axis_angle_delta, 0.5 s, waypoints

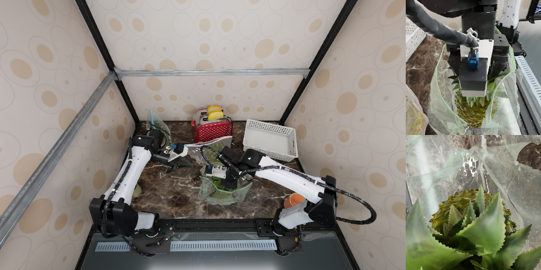R 166 -36 185, 5 27 -96, 98 -20 -1, 55. L 192 116 302, -13 -92 -38, -99 14 -1, 0. Camera -126 65 886, 64 -1 -77, -1 -100 0

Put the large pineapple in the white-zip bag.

right position: 0.0 0.0 8.0; rotation: 0.44 -0.30 -0.85 4.1; gripper: 1.5
left position: -0.3 -2.7 -1.0; rotation: -0.04 -0.10 -0.99 1.2
